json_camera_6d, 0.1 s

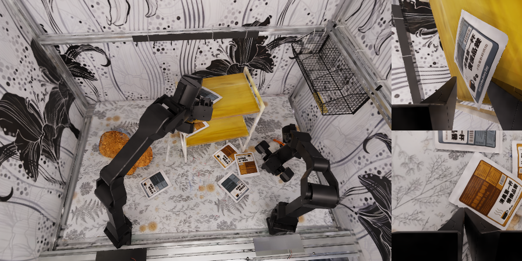R 302 163 971, -38 52 77, -62 -76 21, 0. L -5 -107 758, 28 -37 89, -16 89 42, 30. Camera 971, 0 -53 -85
{"right": {"position": [0.302, 0.163, 0.971], "rotation": [-0.689, 0.394, -0.608, -0.618, -0.758, 0.209], "gripper": 0.000}, "left": {"position": [-0.005, -0.107, 0.758], "rotation": [0.946, 0.260, -0.193, -0.159, 0.893, 0.422], "gripper": 0.030}}

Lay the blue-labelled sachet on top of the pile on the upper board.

{"right": {"position": [0.302, 0.163, 0.971], "rotation": [-0.689, 0.394, -0.608, -0.618, -0.758, 0.209], "gripper": 0.000}, "left": {"position": [-0.006, -0.102, 0.755], "rotation": [0.946, 0.265, -0.187, -0.165, 0.889, 0.426], "gripper": 0.031}}
